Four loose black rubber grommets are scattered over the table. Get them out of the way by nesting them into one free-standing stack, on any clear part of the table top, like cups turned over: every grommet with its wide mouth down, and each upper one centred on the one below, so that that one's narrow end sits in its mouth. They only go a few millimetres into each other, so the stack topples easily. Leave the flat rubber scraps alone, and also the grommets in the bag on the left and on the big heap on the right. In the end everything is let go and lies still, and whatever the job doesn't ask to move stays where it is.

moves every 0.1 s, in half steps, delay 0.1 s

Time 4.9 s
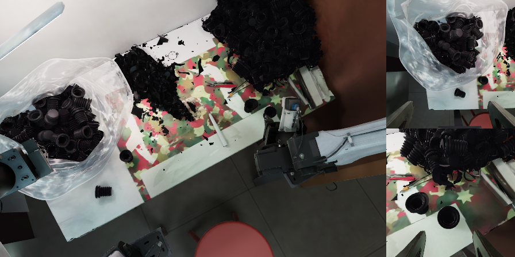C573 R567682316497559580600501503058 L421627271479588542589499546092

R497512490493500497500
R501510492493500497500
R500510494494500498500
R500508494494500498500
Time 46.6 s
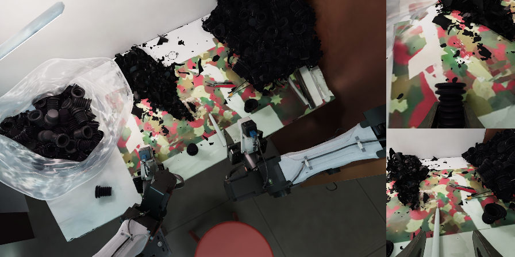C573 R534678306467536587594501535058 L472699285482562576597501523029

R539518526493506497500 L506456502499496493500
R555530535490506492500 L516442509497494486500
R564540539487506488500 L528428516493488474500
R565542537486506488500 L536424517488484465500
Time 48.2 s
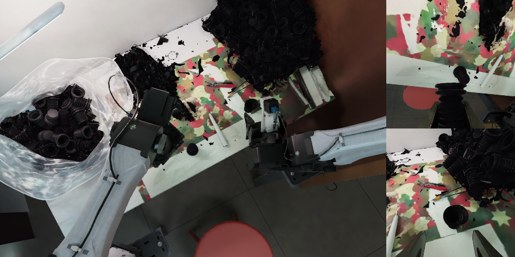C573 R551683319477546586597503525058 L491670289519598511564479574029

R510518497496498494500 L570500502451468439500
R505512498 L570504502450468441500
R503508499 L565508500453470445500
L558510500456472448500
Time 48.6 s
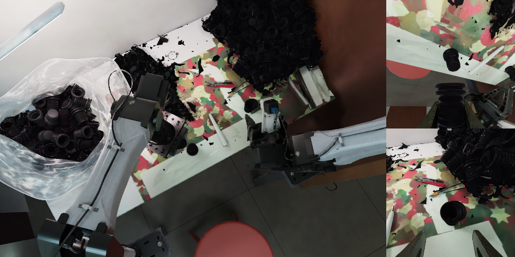C573 R552685319477548585597501525058 L499672290543590494546484587029

L549510500462476455500
L543512500466478461500
L537514500474482468500
L529516497477484471500
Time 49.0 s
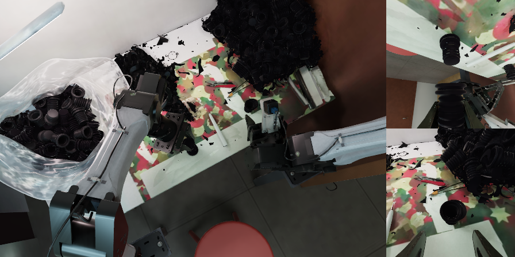C573 R553685319477548584597501526058 L505675292560579485533493594029

L521522491477488478500
L515528489478490480500
L511528489482492486500
L507528488487494488500
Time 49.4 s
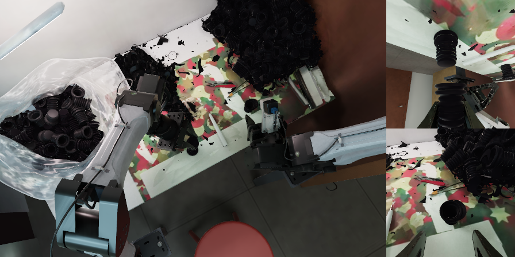C573 R553685319477548585597501526058 L507677293567573484527496596029

L507520488488496491500
L505514487488496493500
L506510485490496494500
L506508485490498494500
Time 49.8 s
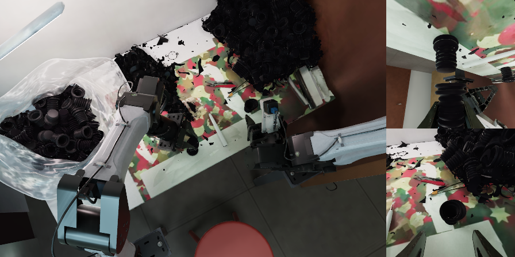C573 R553685319477548585597501526058 L507680293568571484526497597029

L506508485490498494500
L507506488492498493500
L504506489491498494500
L503504493495498496500
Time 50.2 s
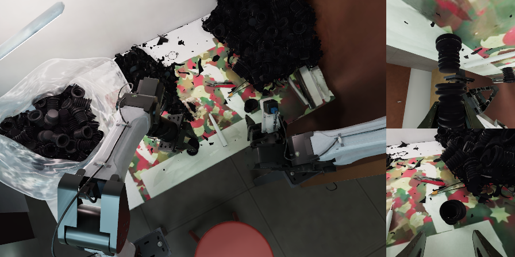C573 R553685319477548585597501526058 L507680292569570483525498597029

L501502496
hold
hold
hold
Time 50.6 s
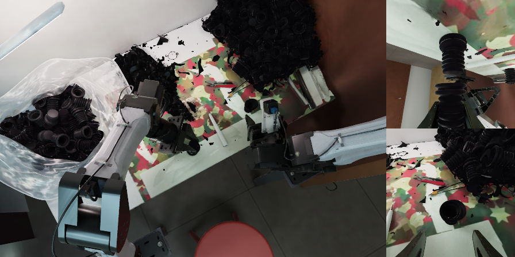C573 R553685319477548585597501526058 L508681291571568482524501597029

hold
L496502505
L493506508500498500500
L494506509
L497508507
L498510506
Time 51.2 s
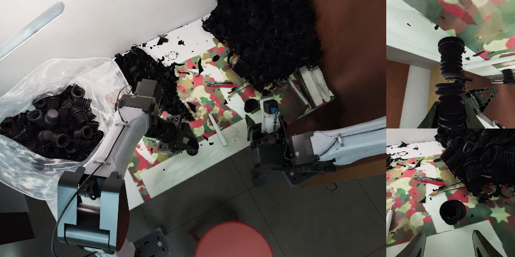C573 R553685319477548585597501526058 L507681292571568483523501597029

L498510506
L499512504
L501508503
L500506500
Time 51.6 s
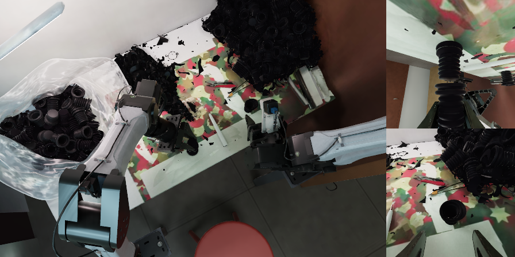C573 R553685319477548585597501526058 L506682293571568483523501597029

L501506498
L501504498
L501504498
hold
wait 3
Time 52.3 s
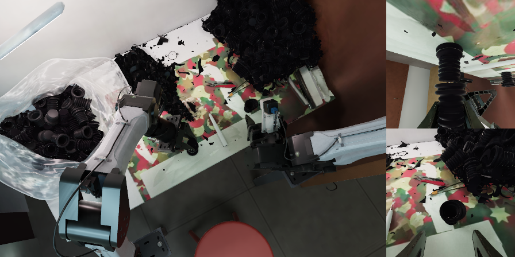C573 R553685319477548585597501526058 L506683293571568483523501597029

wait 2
R498504510 L500504500500500500500
R494510521 L501508498
R494520532 L501510498497500501500
R494528536500494489500 L501508498
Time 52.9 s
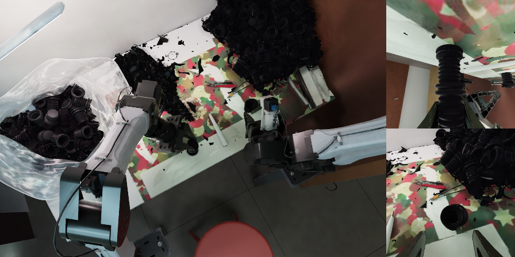C573 R551685322477546586597506523058 L506684293571568483523501597029

R496532533500492485500
R496530526499490480500
R495526517497488481500 L500500500500500500540
R493522512495490485500 L500500500500500500540
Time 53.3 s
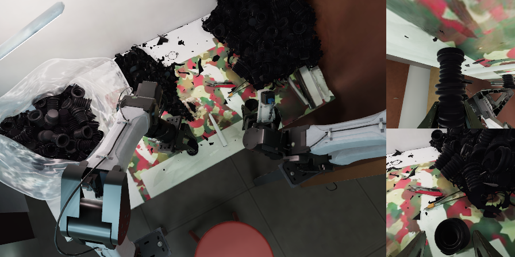C573 R551688328479545587598505521058 L506684292571568482523502597038

R492516503496490490500 L500500500499500502522
R493514497496492494500
R493508495495492496500 L492490503
R495508496494494498500 L483480506
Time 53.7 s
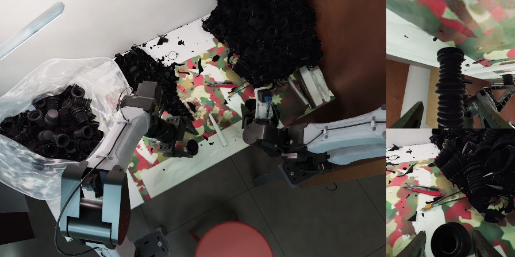C573 R551690330479546586597501523058 L506684292571568482523502597069

R493506495496494499500 L468462511
R493504495 L453448520507500503500
R495504496 L441446517513500512495
R495502496 L436450509513500520495
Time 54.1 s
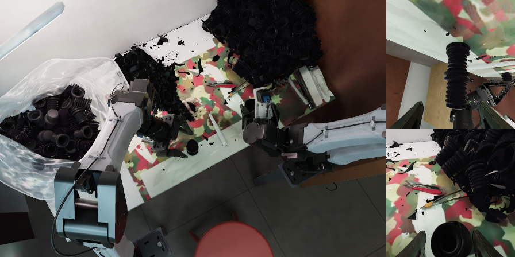C573 R550691330478547585597500525058 L503680292571567479522507597069

L430464491516500536494
L426470479522498548494
L426474470521496556494
L423484461516492558500
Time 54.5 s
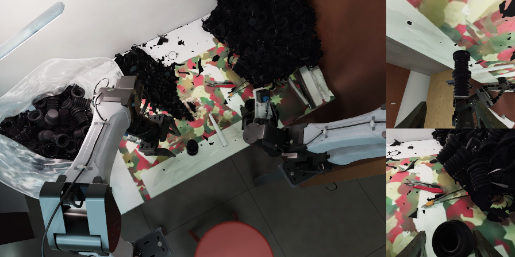C573 R550691329477548585597500526058 L494676291563576481520507598061

L426494464510490556500
L432496466508490551500
L441494474506492543500
L448494479506492539500
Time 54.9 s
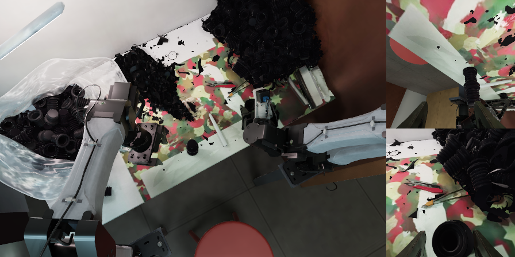C573 R550691329477548585597500526058 L484675284542590487516507598058

L455492482506494533500
L461490480508494529500
L468488483507496525500
L474488485506496522500
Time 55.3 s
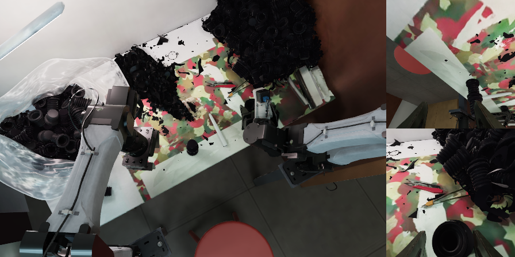C573 R550691329477548585597500526058 L479676282531594488513508599058

R499498502500502500495 L480488490506496517500
R499498502500502500495 L484488491506498513500
L487486495506498511500
L490486494507498509500
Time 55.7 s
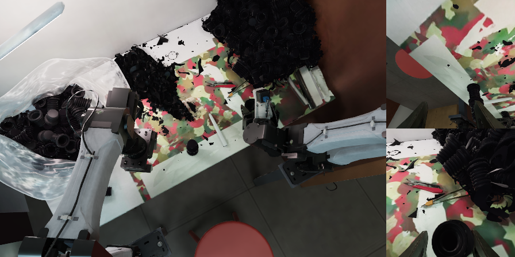C573 R550691329478548585597500526054 L477676281526596489511508599058

L491486494505498509500
L491486494506498507500
R497496501501500503495 L493488497506500507500
R497496501501500503495 L494494498
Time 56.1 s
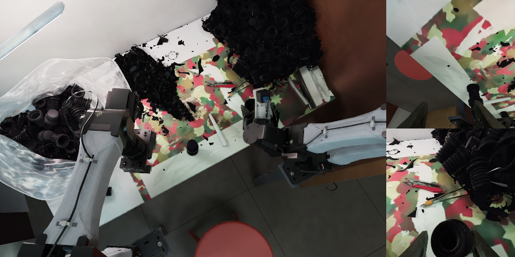C573 R550691329478548585597499526052 L476675281524597491511506599058

R497496501499500502494 L497498497
R497496501499500502494
R496496500501500503494
R496496500501500503494
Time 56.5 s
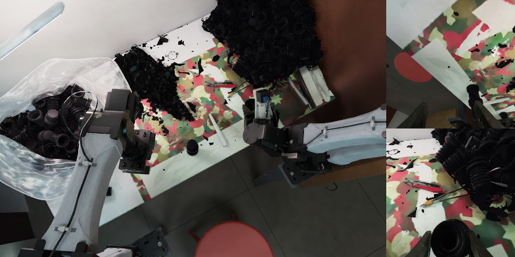C573 R550691329478548585597499526044 L476674280522597492511506599058

R497496501501500503494
R497498501499500502494
hold
hold
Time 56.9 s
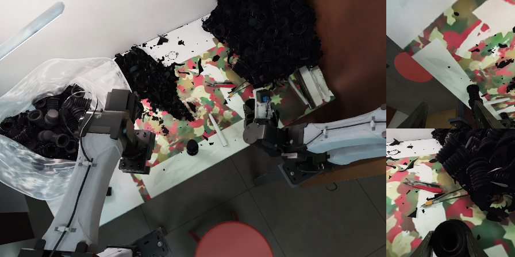C573 R550691329478548585597500526038 L476674280522597492511506599058

hold
R498498499500500500507
hold
hold
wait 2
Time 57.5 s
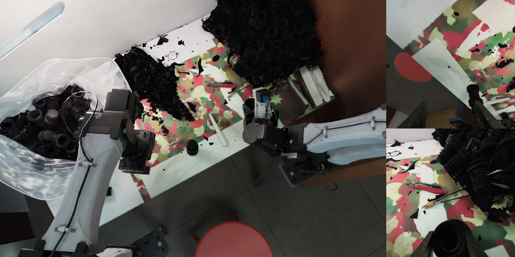C573 R550691330477548585597500526038 L476674280522597492511506599058

R502488501
R502476501
R496466499492496499500
R493464497483494495500
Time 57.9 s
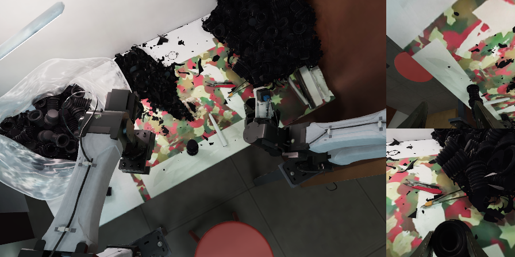C573 R551689329479549584597498526038 L476674280522597492511506599058

R490474494466488488500
R484486491455484482500
R480502485444478478500
R476514480437474475500
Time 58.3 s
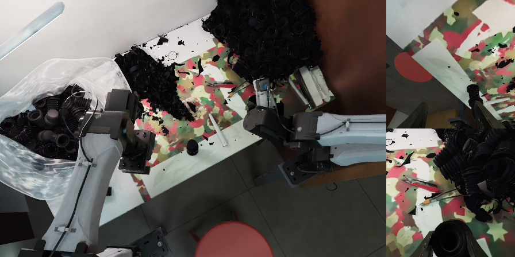C573 R552684330484565574596493527038 L476674280522597492511506599058

R476522475433470473500
R475528471429468472500
R475528471429466474500
R475526471429466474500
